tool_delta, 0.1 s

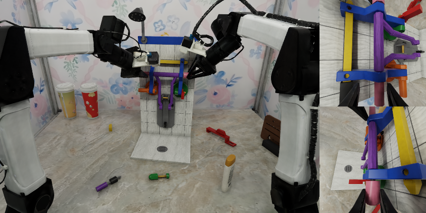R 114 182 718, -67 69 29, 14 -27 95, 21. L -52 171 736, 60 48 64, -8 83 -55, 41. Camera 484, 0 40 92, 100 -1 0

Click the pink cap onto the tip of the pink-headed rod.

R500500500500500500488 L491507501498496499501
